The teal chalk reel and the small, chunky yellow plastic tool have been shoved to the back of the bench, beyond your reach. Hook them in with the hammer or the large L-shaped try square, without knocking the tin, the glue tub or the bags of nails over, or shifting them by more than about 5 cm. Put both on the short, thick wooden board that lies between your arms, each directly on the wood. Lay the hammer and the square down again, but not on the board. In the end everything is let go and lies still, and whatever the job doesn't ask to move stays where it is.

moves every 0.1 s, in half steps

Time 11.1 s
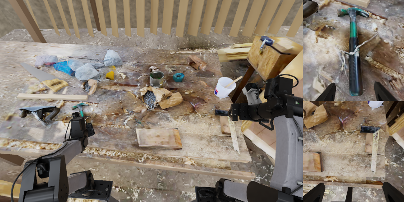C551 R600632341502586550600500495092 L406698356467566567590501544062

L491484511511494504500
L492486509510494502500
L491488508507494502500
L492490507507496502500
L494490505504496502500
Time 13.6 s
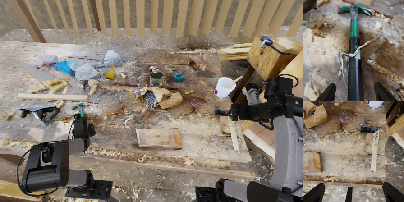C551 R600632341502586550600500495092 L405704359464565567589501546062

L505530496506498500500
L505528493
L505524493
L503522492
L504526489
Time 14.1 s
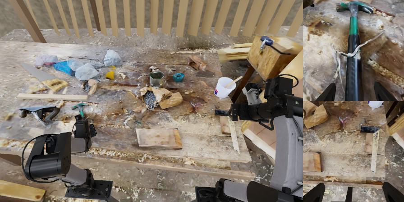C551 R600632341502586550600500495092 L405708360464563568588500547062

L505528488
L505522488
L507514486
L507510486
L505512485
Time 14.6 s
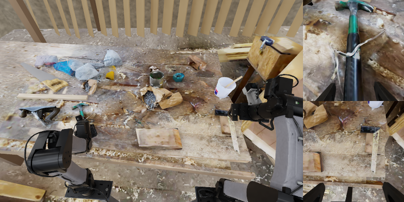C551 R600632341502586550600500495092 L405709360464563569588500547062

L506514482
L506514482
L505512485
L502506493
L500502497
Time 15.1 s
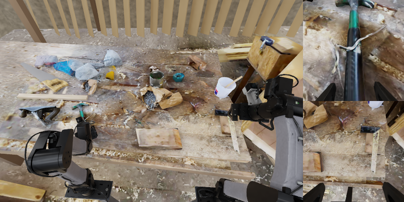C551 R600632341502586550600500495092 L405710358463563569588500547062

hold
hold
L500502497500500500460
L500502497500500500460
L500502500500500500460
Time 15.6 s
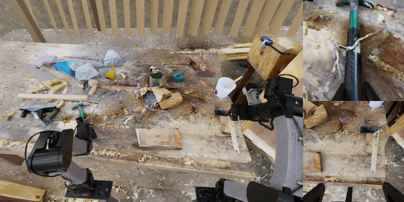C551 R600632341502586550600500495092 L405710358463563569588500547030

L500502500498502501471
L500502500498502501471
L500502500498500501471
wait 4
L506478500500504500490
L511454501498508501490
L531450505498522501490
L548452516500538500490
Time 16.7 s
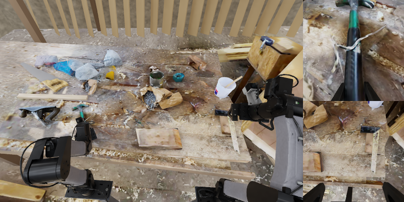C551 R600632341502586550600500495092 L407709355465565567589501546030

L564454537506550500490
L578454551508560501490
L588454575511560501490
L592450595513556500490
L589450606514550498490
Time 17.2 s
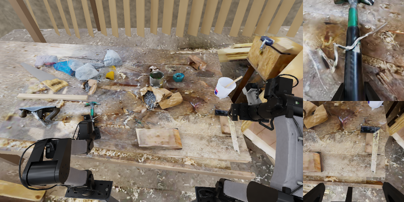C551 R600632341502586550600500495092 L417709360481569570597502524030

L580448614517538498490
L574448616517530498490
L569446620520524499490
L551446596520518499490
L547446594521514497490
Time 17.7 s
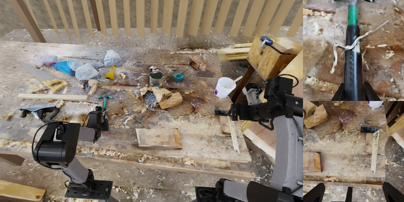C551 R600632341502586550600500495092 L428709374491570571599502511030

L548444601521512497490
L555444619521512497490
L548442599521512497490
L542440598521510497490
L539440604521508497490
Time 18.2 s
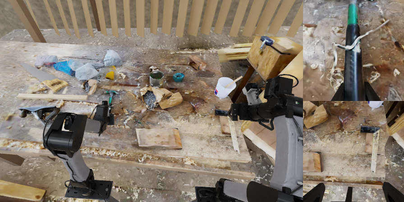C551 R600632341502586550600500495092 L435710386495570571600501506030

L542442622521508497490
L544440628521508497490
L539440628520508499490
L533440624520506499490
L525442624519506497490
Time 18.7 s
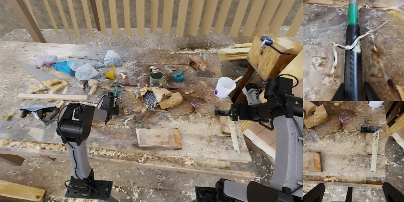C551 R600632341502586550600500495092 L440711404497570572600501504030

L522442624519506497490
L520444618519506497490
L515444619519506497490
L511446620517506498490
L508448617516506497490
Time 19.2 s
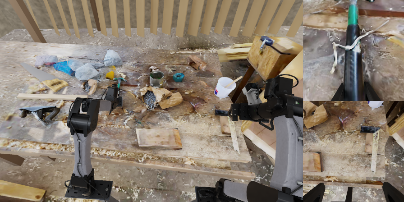C551 R600632341502586550600500495092 L443711423497568573600501504030

L507448615514506498490
L503448608514506498490
L498450599514506498490
L494452582513506500490
L492452570511506498490
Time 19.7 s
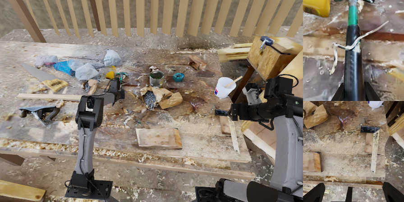C551 R600632341502586550600500495092 L445710438497568574600501503030

L491452563511506498490
L493454559511506498490
L493454553511506498490
L493454551514506498490
L494454548514506498490
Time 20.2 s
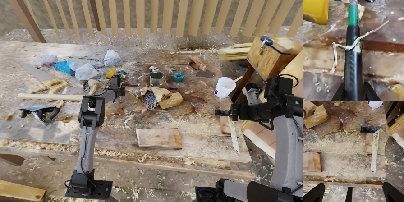C551 R600632341502586550600500495092 L445710444497568573600501503030

L492454546514506498490
L491454548514504498490
L492454546514504498490
L491456539513504497490
L492454533513504497490
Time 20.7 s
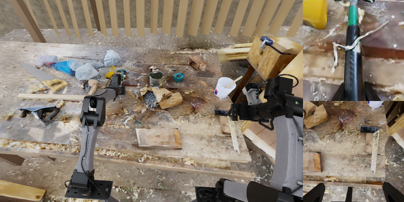C551 R600632341502586550600500495092 L445710447497568573600501503030

L491454529511504498490
L491454529511504498490
L491456529511504498490
L491456526514504498490
L491458523514504498490
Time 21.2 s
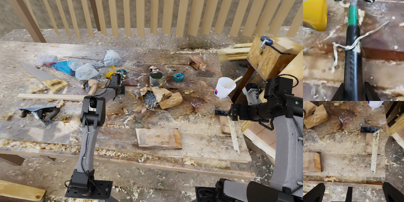C551 R600632341502586550600500495092 L444710448498568573600501502030

L494458521513504500490
L499460520513502500490
L501460520511500498490
L503462519513500500490
L504464517513500500490
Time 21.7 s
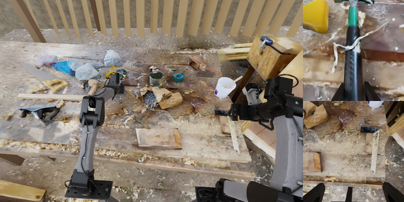C551 R600632341502586550600500495092 L443709448499568573600500501030

L503470516511500498490
L503470516511500498490
L503472513510500499490
L503474513510500499490
L504478510507500499490
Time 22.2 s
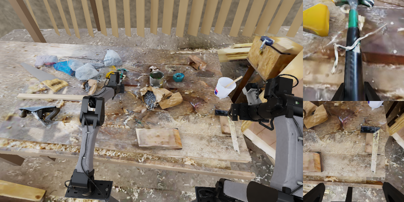C551 R600632341502586550600500495092 L444708449499566575600500501030

L502482509507500499490
L501486504
L501490502
L502494499
L500498497
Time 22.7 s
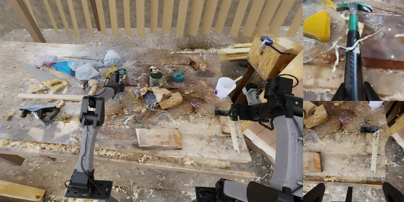C551 R600632341502586550600500495092 L444706451500563577600500501030

L500500494
L500502494
L502502493
L493504498498490501490
L484506503500478500490
L477508507503468500490
L468510512504460502490
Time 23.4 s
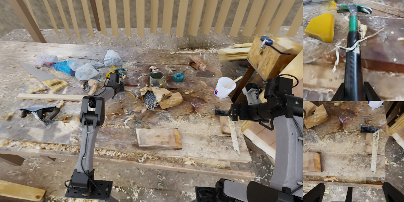C551 R600632341502586550600500495092 L442704452495562578600499507030

L462516511504454502490
L466530506503454503490
L480548470497456503490
L492558438493460504490
L500562408490462504490
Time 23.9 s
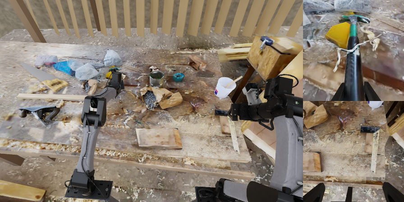C551 R600632341502586550600500495092 L439702452479555581596497526030

L499552385486464502490
L489544401483470504490
L482542402484472503490
L479544396485474505490
L480542391484476506490
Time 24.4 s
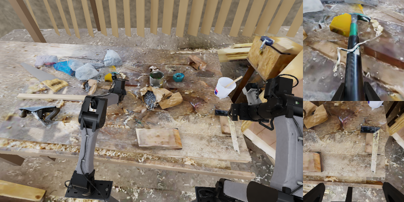C551 R600632341502586550600500495092 L441703438472555579593496535030

L481540387484478506490
L484540384487480506490
L486540386485480507490
L486538383487480506490
L486536383488480508490
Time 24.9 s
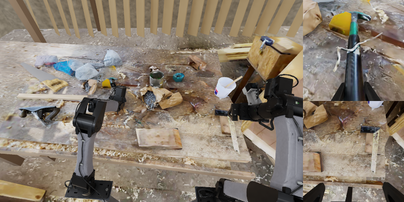C551 R600632341502586550600500495092 L442704421469556577592496540030

L484536384488482508490
L482536384487480509490
L480534382489480509490
L479534384488480510490
L479534381488480510490
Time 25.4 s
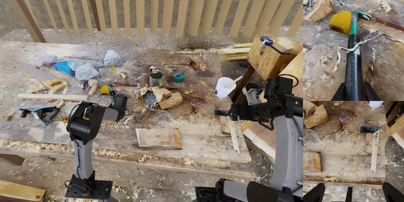C551 R600632341502586550600500495092 L444705405468556576591495542030

L478534379488480510490
L474534385489480512490
L471532390489480512490
L471532399488480513490
L468530417488482513490
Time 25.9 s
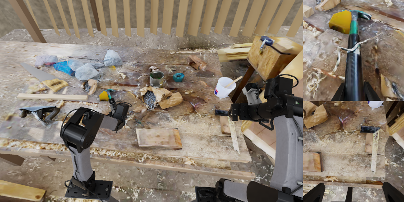C551 R600632341502586550600500495092 L446705391467556576589493544030

L466530424487482516490
L463530424487484516490
L462532440486492517490
L462532459487498519490
L463532476487502519490
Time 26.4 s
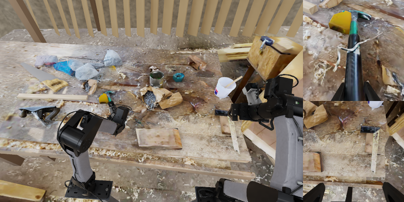C551 R600632341502586550600500495092 L446705386468556577590493543030

L469532479486504517490
L474534483487512516490
L483538480487520516490
L485540476486520515490
L493542480486526515490
